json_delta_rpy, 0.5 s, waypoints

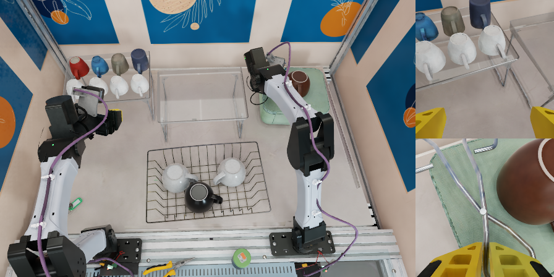R 522 -258 156, 52 -43 -74, -50 -85 15, 5. L 361 291 261, 83 -23 -51, -27 -96 1, 70. Camera -144 2 964, 49 -2 -87, -4 -100 0

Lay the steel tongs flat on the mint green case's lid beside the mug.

{"right": {"position": {"x": 5.9, "y": -5.3, "z": 12.2}, "rotation": {"roll": 0.2, "pitch": -4.3, "yaw": -1.8}, "grip": 0.00}, "left": {"position": {"x": 0.1, "y": 0.0, "z": 0.1}}}
